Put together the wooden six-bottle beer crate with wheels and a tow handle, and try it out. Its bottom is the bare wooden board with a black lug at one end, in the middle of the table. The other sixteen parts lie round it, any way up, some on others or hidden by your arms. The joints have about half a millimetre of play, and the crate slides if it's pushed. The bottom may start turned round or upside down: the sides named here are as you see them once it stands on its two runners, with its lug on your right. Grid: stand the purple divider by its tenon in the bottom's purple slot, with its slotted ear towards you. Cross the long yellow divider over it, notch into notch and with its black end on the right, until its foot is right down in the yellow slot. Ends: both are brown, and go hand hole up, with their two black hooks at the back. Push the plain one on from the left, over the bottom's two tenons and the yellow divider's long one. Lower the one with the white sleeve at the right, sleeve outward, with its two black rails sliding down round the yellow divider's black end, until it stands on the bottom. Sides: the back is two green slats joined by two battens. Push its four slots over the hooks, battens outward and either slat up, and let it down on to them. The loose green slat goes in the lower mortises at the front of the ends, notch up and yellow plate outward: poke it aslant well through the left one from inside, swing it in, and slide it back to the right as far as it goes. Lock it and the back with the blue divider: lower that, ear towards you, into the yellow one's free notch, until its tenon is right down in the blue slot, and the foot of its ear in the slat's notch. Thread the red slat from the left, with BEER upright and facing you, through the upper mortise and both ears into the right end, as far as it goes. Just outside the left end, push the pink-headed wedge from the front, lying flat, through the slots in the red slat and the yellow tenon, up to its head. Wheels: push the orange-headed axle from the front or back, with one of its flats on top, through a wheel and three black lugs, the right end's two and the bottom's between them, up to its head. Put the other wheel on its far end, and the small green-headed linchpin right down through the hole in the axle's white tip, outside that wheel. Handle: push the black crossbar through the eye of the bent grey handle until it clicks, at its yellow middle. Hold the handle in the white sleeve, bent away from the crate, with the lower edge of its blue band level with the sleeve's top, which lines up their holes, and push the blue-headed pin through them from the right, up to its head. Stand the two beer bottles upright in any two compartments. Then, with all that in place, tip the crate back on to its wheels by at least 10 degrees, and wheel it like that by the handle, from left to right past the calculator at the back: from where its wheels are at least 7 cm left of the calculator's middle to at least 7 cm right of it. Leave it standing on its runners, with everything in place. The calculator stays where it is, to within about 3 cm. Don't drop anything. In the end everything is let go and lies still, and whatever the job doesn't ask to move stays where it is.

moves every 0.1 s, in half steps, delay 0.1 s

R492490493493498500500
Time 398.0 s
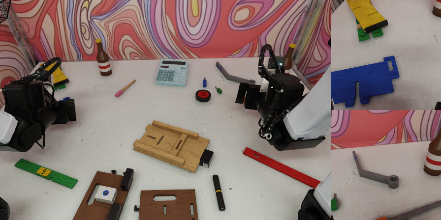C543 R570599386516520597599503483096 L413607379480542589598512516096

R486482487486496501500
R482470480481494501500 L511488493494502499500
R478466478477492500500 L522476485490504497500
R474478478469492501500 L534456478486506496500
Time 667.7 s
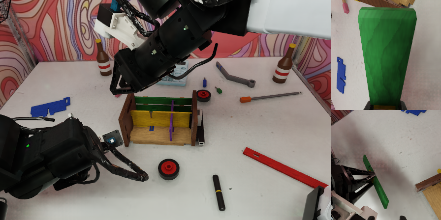C543 R476561334431570520549525583021 L452598327502566575533571437023

L537452517541536524490
L538450518541534524490
L539450516544532523490
L539448516544532523490
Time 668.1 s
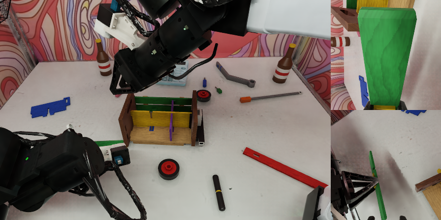C543 R476561334431570520549525583021 L457596328509555583509582444023

L540448514545530522490
L543442513543530521490
L546440513544528519490
L547440511544526519490
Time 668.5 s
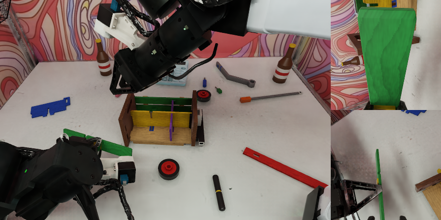C543 R476561334431570520549525583021 L462594328518543588486590459023

L536444509536518509490
L532444509533514507490
L529448510529510505490
L528452507528510504490
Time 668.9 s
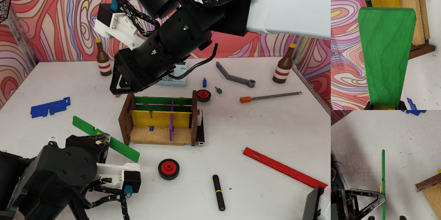C543 R476561334431570520549525583021 L467591329526533591472592475023

L526456506526508503490
L525456505524508502490
L522456506522506501490
L520456505521506500490
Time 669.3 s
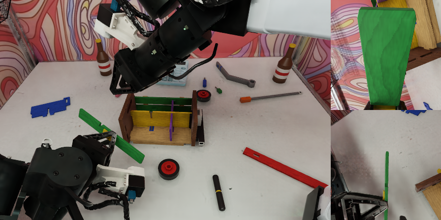C543 R476561334431570520549525583021 L470590329530526592463592486023

L516460505516502496490
L509466505511500493490
L504470505508498491490
L502472504506496490490
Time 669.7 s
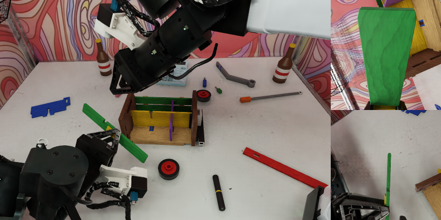C543 R476561334431570520549525583021 L472588329532522592460591492023

L502474504506496490490
L501474505506496490490
L502478504505496491490
L501484503504498493490
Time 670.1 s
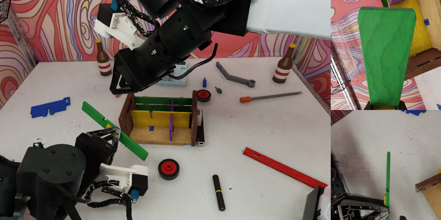C543 R476561334431570520549525583021 L472586329532520593462592493023

L501490503
L500494500
hold
hold
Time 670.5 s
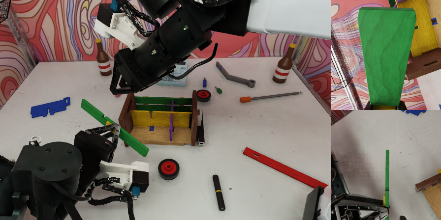C543 R476561334431570520549525583021 L473584329532518593464593494023

hold
R481520505
R462540510
R444558516
R443566518
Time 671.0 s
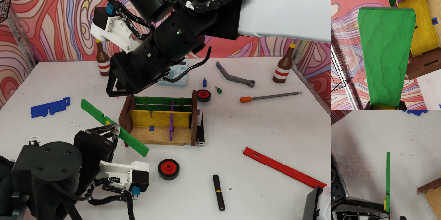C543 R473563334431570519549525584021 L473584329532518593464593494023

R450560517
R467540513 L500504500
R470528512 L500504500
R475526511
